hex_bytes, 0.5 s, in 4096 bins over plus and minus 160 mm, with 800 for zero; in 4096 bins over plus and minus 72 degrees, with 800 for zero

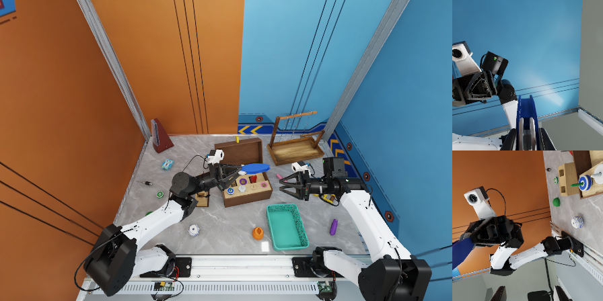R 205 607 348, -97 21 15, 19 97 -16, 41. L 41 520 358, 93 -31 19, -30 -95 -8, 19. Camera 879, -1 76 65, 100 1 0

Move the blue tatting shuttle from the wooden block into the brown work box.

7BD81B8CB89D8AB8358ED7D787880A8357BC802FFF
